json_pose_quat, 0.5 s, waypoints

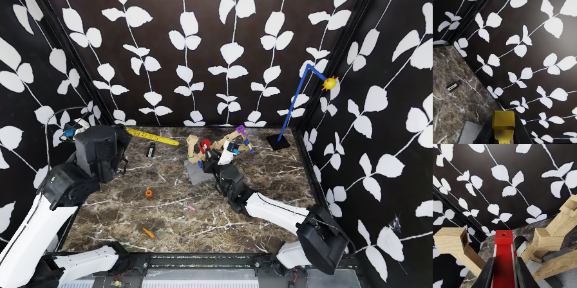R 353 -31 275, 92 38 -2, 29 -74 -60, 24. L 293 242 457, 95 18 -26, 32 -56 77, 19. Camera -118 -48 892, 64 -1 -77, 0 -100 1
{"right": {"position": [0.353, -0.031, 0.275], "rotation": [0.348, -0.708, 0.093, -0.608], "gripper": 0.024}, "left": {"position": [0.293, 0.242, 0.457], "rotation": [0.217, 0.674, 0.418, 0.570], "gripper": 0.019}}

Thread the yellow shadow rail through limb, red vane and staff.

{"right": {"gripper": 0.000}, "left": {"position": [0.294, 0.222, 0.461], "rotation": [0.240, 0.649, 0.413, 0.593], "gripper": 0.000}}
